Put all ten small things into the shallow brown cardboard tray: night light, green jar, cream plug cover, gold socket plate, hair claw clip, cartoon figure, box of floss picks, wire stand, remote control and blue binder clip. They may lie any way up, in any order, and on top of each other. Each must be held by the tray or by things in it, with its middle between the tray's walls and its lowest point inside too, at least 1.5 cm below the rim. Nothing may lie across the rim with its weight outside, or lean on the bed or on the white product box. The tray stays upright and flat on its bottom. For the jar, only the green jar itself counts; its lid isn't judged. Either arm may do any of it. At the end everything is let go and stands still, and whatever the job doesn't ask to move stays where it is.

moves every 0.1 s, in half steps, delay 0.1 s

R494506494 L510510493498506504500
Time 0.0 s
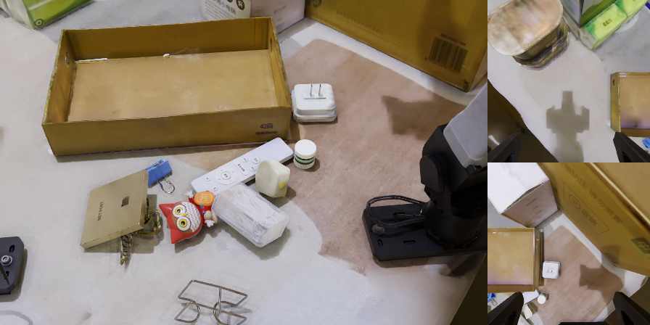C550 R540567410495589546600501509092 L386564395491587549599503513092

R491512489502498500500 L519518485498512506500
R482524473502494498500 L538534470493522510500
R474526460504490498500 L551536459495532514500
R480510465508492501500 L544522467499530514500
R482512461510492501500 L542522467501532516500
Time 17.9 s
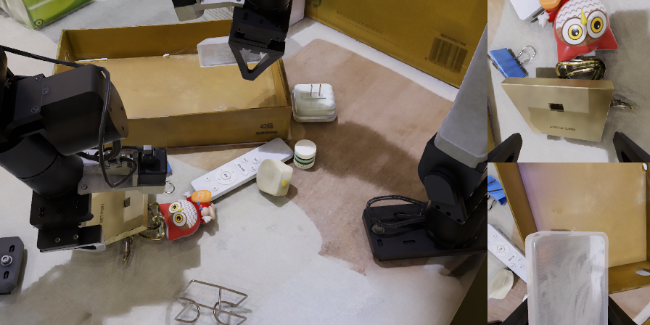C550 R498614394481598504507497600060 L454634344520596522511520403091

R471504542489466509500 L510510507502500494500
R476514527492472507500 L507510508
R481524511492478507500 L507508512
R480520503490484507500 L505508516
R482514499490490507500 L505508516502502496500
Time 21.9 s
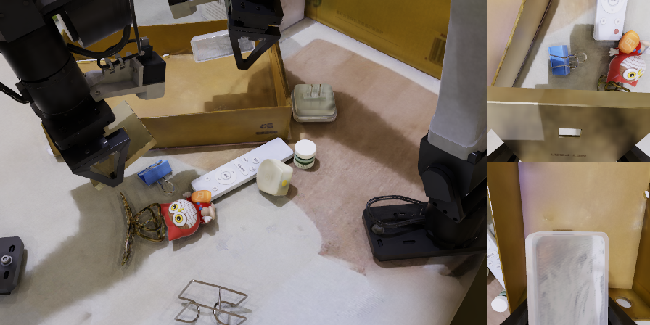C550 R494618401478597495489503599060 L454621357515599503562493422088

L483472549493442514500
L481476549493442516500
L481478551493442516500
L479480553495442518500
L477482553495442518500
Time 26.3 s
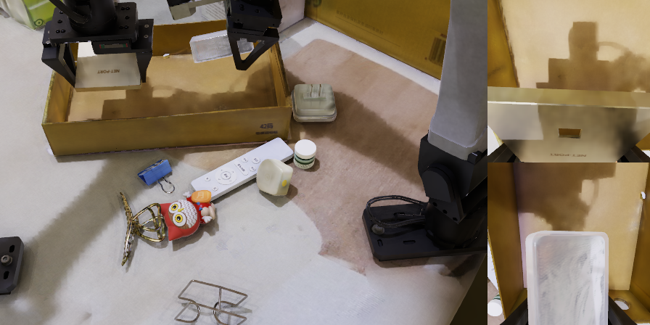C550 R494621402476597498490500599060 L451622389499600503599501510088

R498572502 L510584501498494496500
R500576498500500500500 L508578501
R502572496498500498500 L508564501500498496500
R504570494496500496500 L506556498
R504564494494500494500 L506548496500498498500
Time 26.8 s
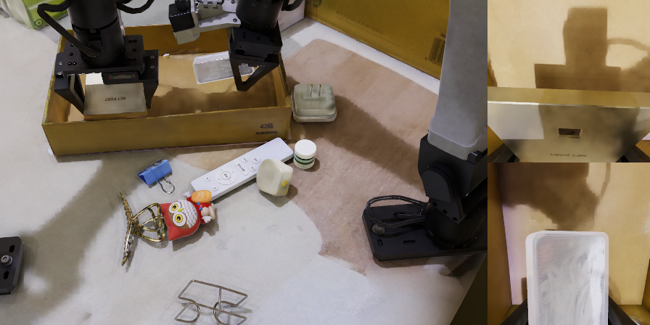C550 R494630402475597499490498599060 L451634389497600501599503512088

R506558492494500494500 L503542492
R509550491492500494500 L503536492498498498500
R511546487492500494500 L501530490
R511542487492500494500 L501526490
R511540487492500494500 L501524488496498498500
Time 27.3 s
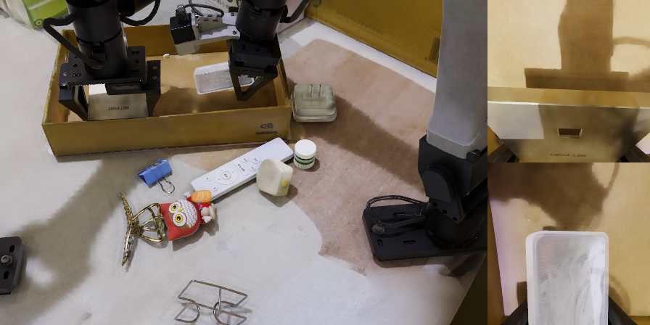C550 R494634402476597499490499599060 L450638389497600501599503513088

R511536487492500494514 L501522490496498500514
R511536487492500494513 L501520490496498500505
R511534487492500494508 L501518490
R511534487492500494500 L501516492
R511530487492500494500 L503514492
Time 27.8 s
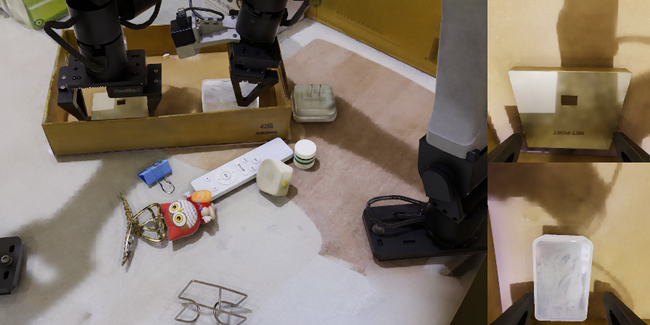C550 R495636401477597497490500599072 L450639388496600500599504513091

R506518492496500496500 L501514492
R509494489494500496500 L491490481494502502500
R515474483492500494500 L484466471490504505500
R517444479492502495500 L486436473490520505500
R519412477492506499500 L488408475490534503500
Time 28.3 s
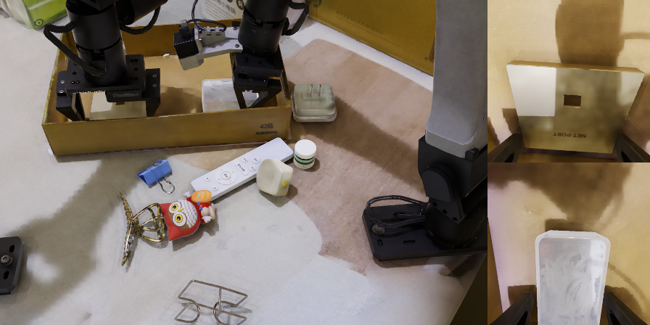C550 R497638399480598493490505599072 L448639385494600495599507513091

R529382478497510508500 L501386486496548498500
R540360476501512514500 L507380484498556494500
R559366462499514516495 L512390471500560496500
R572382446495514516495 L517398459500564496500
R570404432491512513490 L525416451500560496500
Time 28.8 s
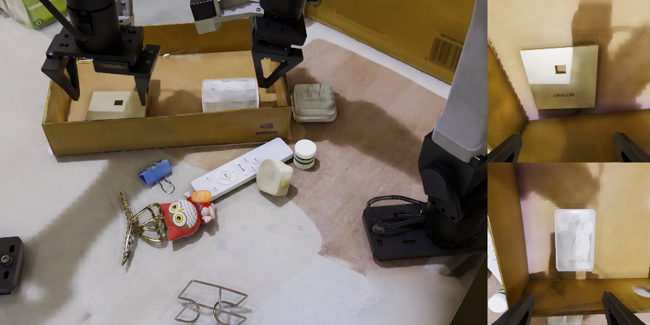C550 R503620399475597499496500600069 L451625385495600497599505488091

R567422420489508511490 L529428452502556494500
R553442419488504507490 L527442456502546494500
R541442416489504509490 L531454452504546494495
R536438412491506509493 L537460450505548492495
R527444422493506510500 L533464458506542492494
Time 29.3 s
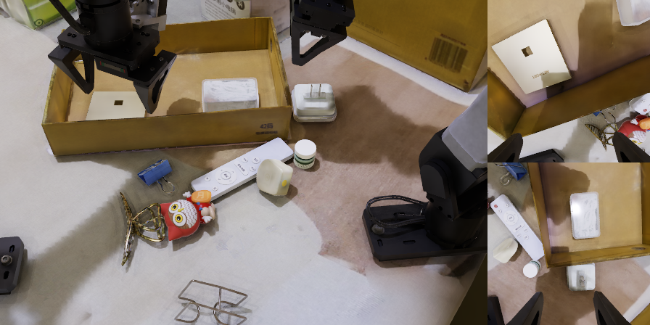C550 R514606389468595502503499600050 L459618376495600499590504456087

R517448425497508512500 L533472450505544492490
R507458426497508514500 L534480444505548492492
R496480434501508518500 L538488432505554492493
R490500443503508522500 L541496428505558492500
R485534459502510524500 L544498435505556492500
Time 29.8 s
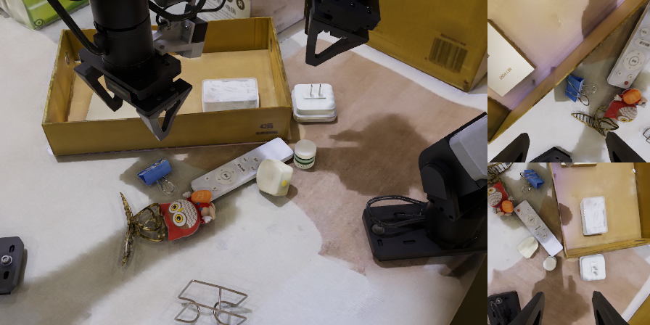C550 R517600380463593507507496600050 L465618366496600500575503434076

R475552480506510530500 L548498439505556490500
R470534496508508529500 L535494460505540490500
R472530502508506527500 L528500464503538492500
R474532506508506525500 L526506464502536494500
R482544499505506522500 L529508460502538494500
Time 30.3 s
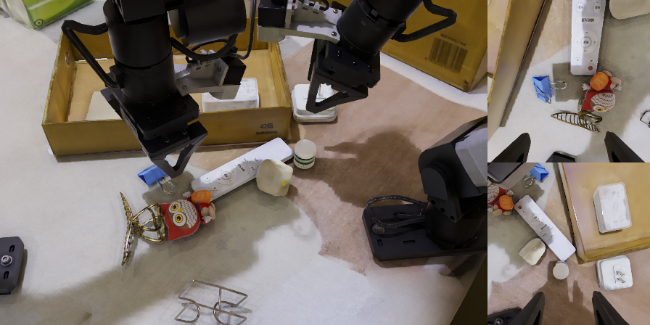C550 R517615374457590508513498599050 L473620354498600502553502415075

R486544497503506518500 L529514460502538496500
R484530501503506518500 L524516467500534498500
R484520505505506518500 L520518473500530498500
R484514505505506518500 L515516479500526498500
R484506505505504516500 L513512481500524498500
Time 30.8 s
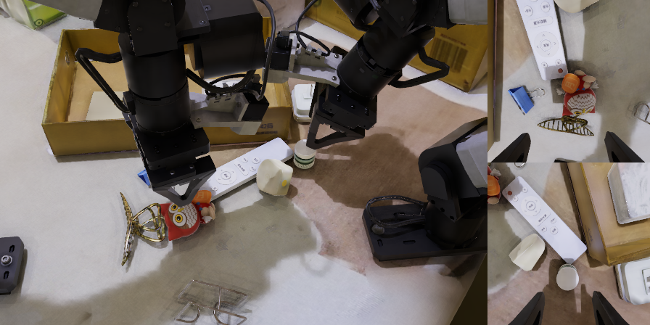C550 R519627372456590506516501599050 L477623348499600502538502408075

R482496505505504516500 L511506487500518498500
R484492507505502514500 L507510488500516498500
R484494503503502512500 L505512490500514498500
R486496501501502512500 L503516490500514500500
R488498501501502512500 L505516492500514500500
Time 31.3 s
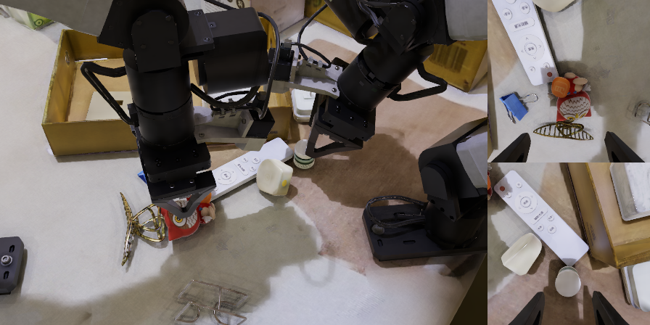C550 R519631372455589507518501598050 L478625346499600502532502405075

R488500499501500510500 L505518492500514500500
R488500499501500510500 L505516492500514498500
R486494501501500510500 L505510492500512498500
R486490501501500510500 L506502494500510498500
R486488503501500510500 L506500496500508498500
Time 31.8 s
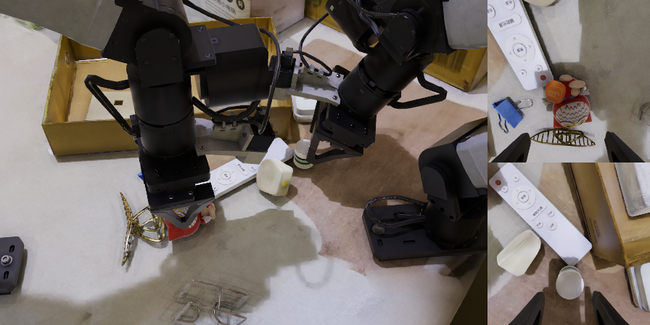C550 R519633371455589507518501598050 L478628345499600502529502404075

R486488501501500510500 L504498496500508498500
R486488501501500510500 L504498496500508498500
R486488501501500510500 L504498496500508498500
R488490501501500508500 L504498496500506498500
R492492501502500506500 L502498498
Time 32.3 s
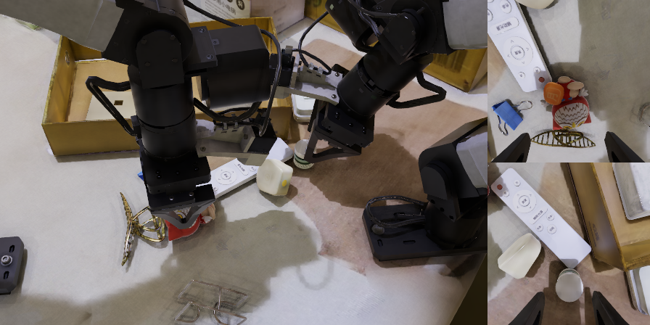C550 R518632371453588507518501598050 L478628345499600502527502404075

R494492500
R498494500
hold
hold
hold
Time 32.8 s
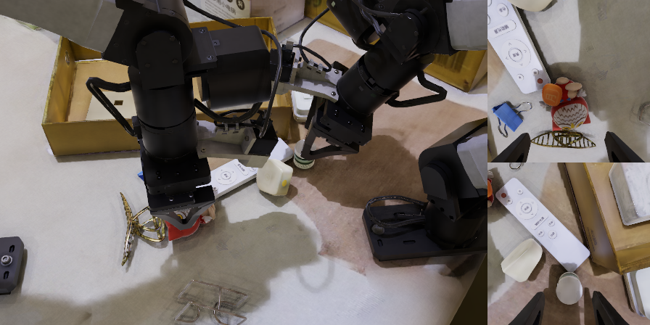C550 R517631372451587508518501598050 L478628345499600502525502403075

hold
R494506508504500502500 L508514501500496496500
R485510515508500505500 L518530503503492492500
R485524515506500504500 L516542501503490492500
R485532515 L512546501500486496500
R492538507 L508544501500488500500
R496536504500500500500 L504540500500490500500
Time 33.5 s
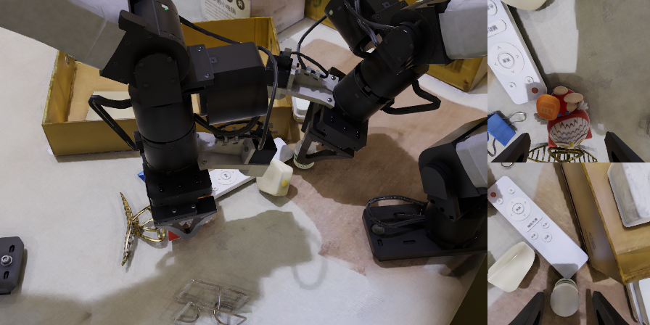C550 R516636373450586509519501598050 L479635345501600503528502404075

R498528502 L502532500500492502500
R498522502500500498500 L500526500500494502500
R498516500 L500520500500494502500
R500514500498500498500 L498516500
R502512498 L496512500500494504500
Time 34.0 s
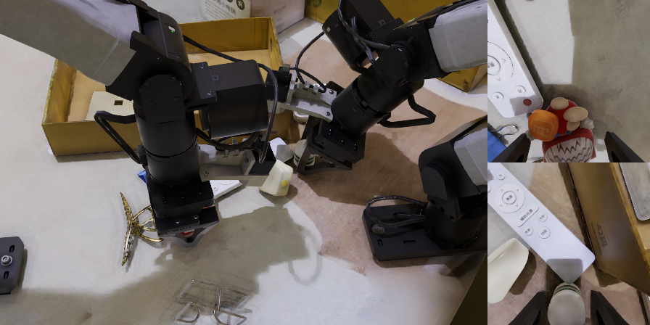C550 R516640372450586509519501598050 L478639345501600503529502404075

R502510498 L498510500500494504500
R502508498498500496495 L498510500500496504495
R502506498498500496495 L498508500500496502495
R502506498498500496490 L500506500500496502490
R502504500500500498490 L500506500500496502490
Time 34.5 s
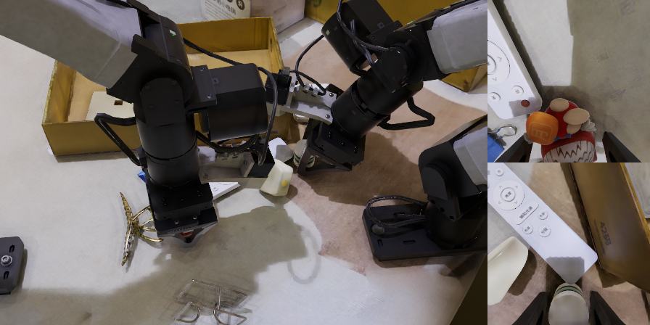C550 R517641372451587508519502598042 L478639344500600502529502404067

R500502502500500498490 L500504500500496502490
R502502502500500498490 L500502500500498500490
R502502500500500498490 L502498500500500500490
R504502500500500498490 L502498500500500500490
R504502500500500498490 L502498500500500500490
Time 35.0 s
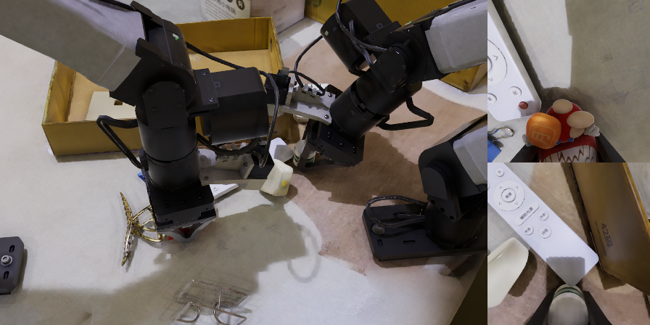C550 R516641372450586508519502598029 L478640344499600502531502405050

R504502500500500498495 L502498500500500500490
R504502500500500498495 L502498500500500500495
R504502500500500498495 L502498500500500500495
R517496489493500492505 L502482500500498504495
R529490478487500487500 L502466500497496510505
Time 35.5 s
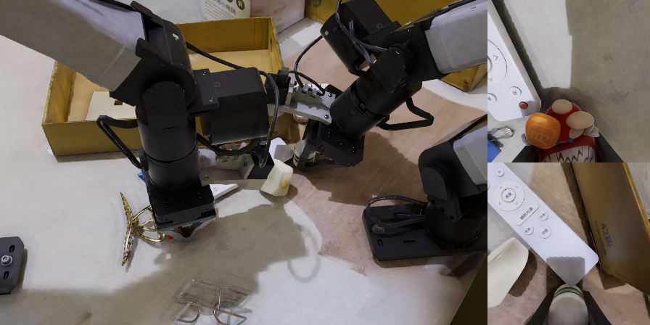C550 R516641372450586508519502598029 L478640344499600502531502405049

R532462476487502485500 L500448502497488510500
R531436478487502487500 L496436502497478510500
R521404491495506492500 L478428503497466512500
R510386499498508496500 L470416504499456510500
R502386502502508500500 L463410512500448506500
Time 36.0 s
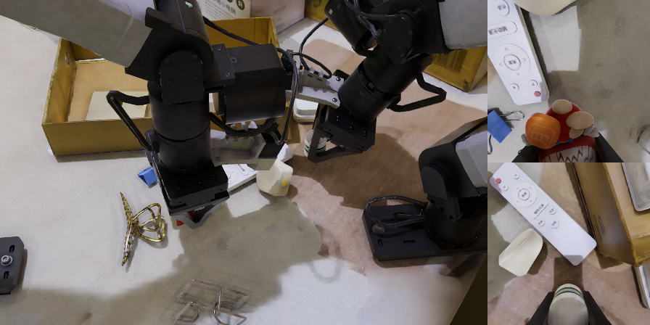C550 R519629371456589506521504598029 L480631345495600501542503410049

R496392504502510504500 L459402519502444500500
R485410517504510506500 L454410531502444498500
R472424530505508508500 L450424537502446496500
R472444530506508506500 L454444531500458498500
R461458542506508506500 L452458531500460498500
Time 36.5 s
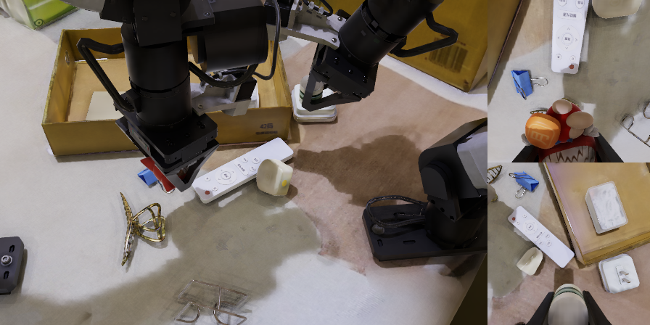C550 R516613377453587512525500597029 L475619350496600501569503427049

R450466555506508506500 L448464533500462498500
R444464567509508511500 L448468531500464498500
R433466580513510513500 L440472534500462498500
R429472584513510515500 L436480534500460502500
R433474576513508513500 L440484530498464502500
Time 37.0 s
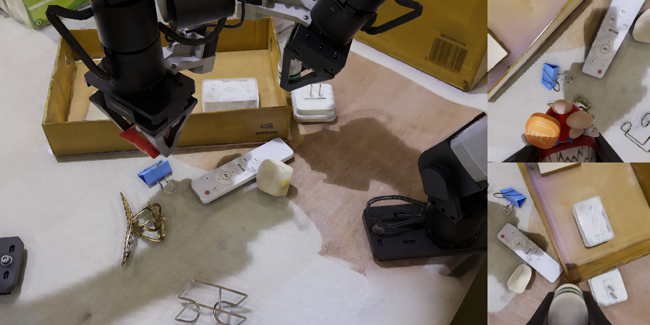C550 R509614384456589512529502596029 L469615357499600502582502443049

R433480578513510513500 L444482536498464502500
R429482582511510513500 L445482543498462502500
R437480572511508513500 L452482535498466502500
R435482576509508511500 L459478539498464502500
R433484578509510511500 L467474546500462500500
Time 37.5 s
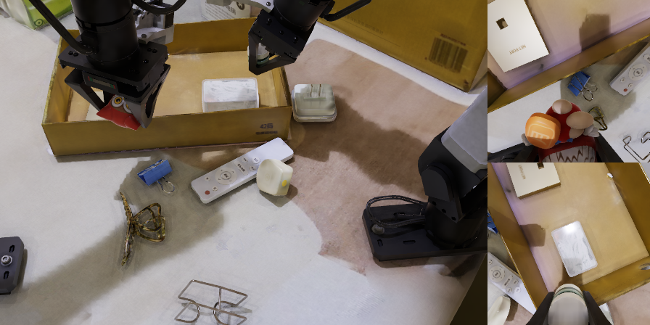C550 R500617396456589514534502594029 L460615367497600500594503466049

R437482570509508511500 L475474545500466498500
R435488570509508509500 L483478553500464498500
R438488568507508508500 L485486553498464500500
R440486566507508508500 L487488549498468502500
R446488561507508508500 L487494545500470500500
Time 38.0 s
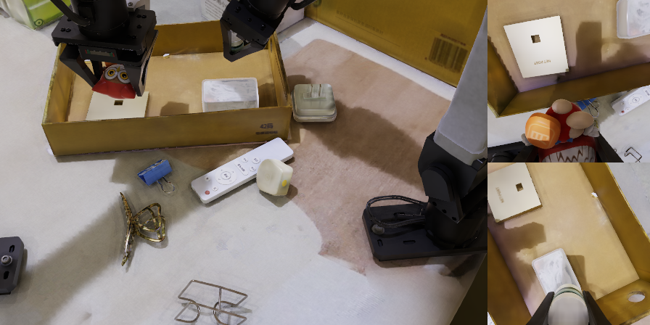C550 R491620406458589515537502593029 L458612377498600501599502486049

R453486553507508508500 L488498535500472500500
R455484549507506508500 L488500533500474500500
R457484545507504508500 L492500534500478500500
R466482536507504508500 L496496530502482498500
R468480532507502508500 L497500522502486498500
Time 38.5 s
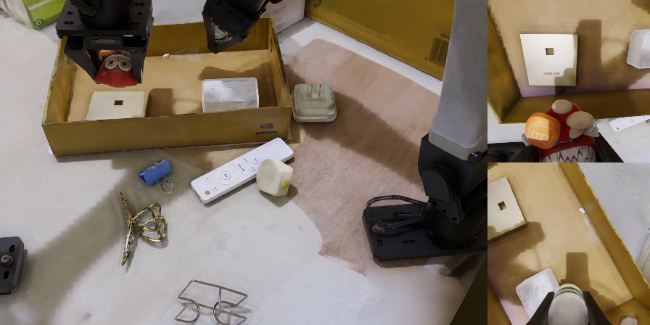C550 R485622414458589516540502592029 L456614383497600499600503502049

R470480528505502508500 L497502518502488498500
R470478530505502508500 L499508516502490498500
R472480528505502508500 L497512516502490498500
R474482524505502508500 L495514514502490498500
R477484523505502508500 L493514510502492498500
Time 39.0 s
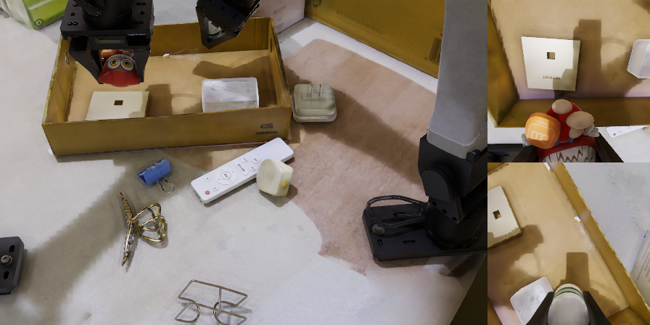C550 R484622416458589517540502591029 L456615385497600500600503506049

R477482521505502508500 L492514505500494500500
R477480521505502508500 L490510503
R477478521507502508500 L492508505
R479476519507500508500 L490506503
R479478519505500508500 L490506503
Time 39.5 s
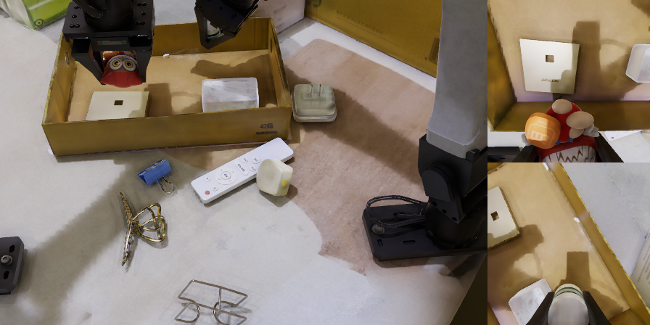C550 R483623417458589516541503591029 L457616385498600500600502507049

R479478519505500508500 L492506501
R483482515506500506500 L494504502
R490490507
R494496502
R496498500
